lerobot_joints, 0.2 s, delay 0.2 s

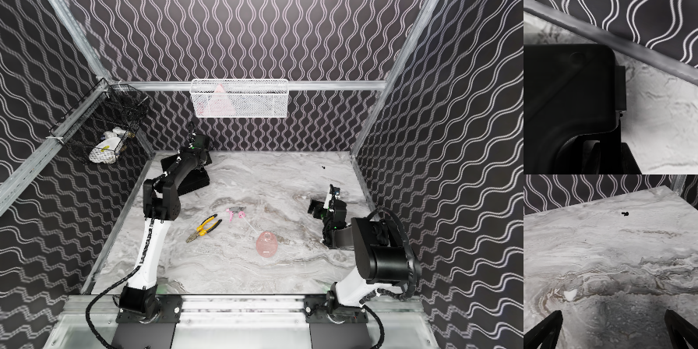R joints -4 96 22 45 1 9, 387 -331 53, 88 -7 -47, -15 -98 -13, 93. L joints -10 155 141 -43 -23 -30, 637 263 43, 56 31 -77, 46 -89 -3, 18. Camera -56 -62 799, 63 0 -78, 0 -100 0
{"right_j1.pos": -3.9, "right_j2.pos": 95.7, "right_j3.pos": 22.2, "right_j4.pos": 45.3, "right_j5.pos": 1.2, "right_j6.pos": 8.8, "right_grip.pos": 100, "left_j1.pos": -9.9, "left_j2.pos": 154.9, "left_j3.pos": 140.6, "left_j4.pos": -43.2, "left_j5.pos": -23.2, "left_j6.pos": -29.7, "left_grip.pos": 19}

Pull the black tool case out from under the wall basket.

{"right_j1.pos": -3.9, "right_j2.pos": 95.7, "right_j3.pos": 22.2, "right_j4.pos": 45.3, "right_j5.pos": 1.2, "right_j6.pos": 8.8, "right_grip.pos": 100, "left_j1.pos": -16.5, "left_j2.pos": 149.0, "left_j3.pos": 130.7, "left_j4.pos": -36.6, "left_j5.pos": -21.1, "left_j6.pos": -26.5, "left_grip.pos": 5}
